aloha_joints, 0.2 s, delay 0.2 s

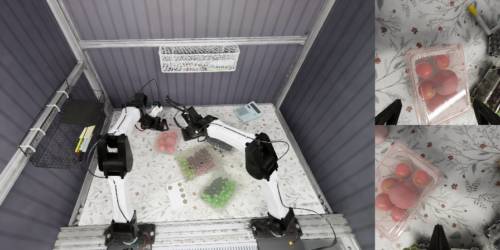R joints 41 127 109 -40 5 20, 434 49 114, 45 28 -85, 36 -93 -12, 0. L joints -5 121 108 -58 25 13, 472 197 135, 25 -44 -87, -41 -86 31, 93. Camera -127 64 870, 64 -2 -77, -4 -100 -1
[-0.089, 2.116, 1.878, -1.020, 0.443, 0.232, 1.00, 0.707, 2.217, 1.911, -0.701, 0.085, 0.346, 0.00]

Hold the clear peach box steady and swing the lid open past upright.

[-0.089, 2.116, 1.878, -1.020, 0.443, 0.232, 1.00, 0.711, 2.234, 1.933, -0.713, 0.076, 0.356, 0.00]
